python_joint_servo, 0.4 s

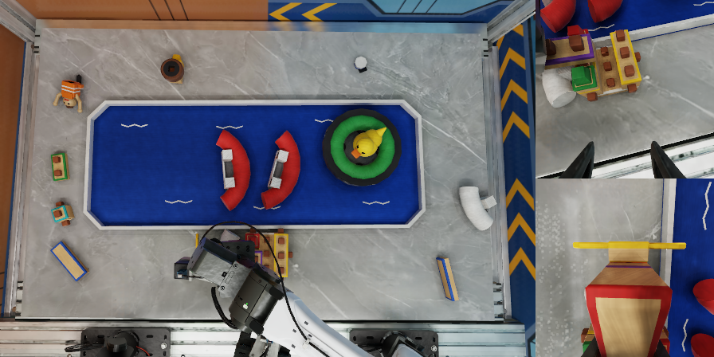R joints 60 109 86 -51 -4 -30, 205 64 94, 9 28 -96, 100 -1 9, 31. L joints -96 96 65 -53 -41 -80, 80 -15 100, 64 -13 -76, -22 -98 -1, 52. Camera 301 -10 860, 10 -1 -100, 1 -100 1
right.servo_j([1.039, 1.899, 1.494, -0.890, -0.068, -0.530])
right.gripper.move(0.031)
left.servo_j([-1.671, 1.684, 1.131, -0.922, -0.708, -1.398])
left.gripper.move(0.052)

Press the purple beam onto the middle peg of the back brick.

right.servo_j([1.039, 1.924, 1.463, -0.834, -0.082, -0.508])
right.gripper.move(0.000)
left.gripper.move(0.053)
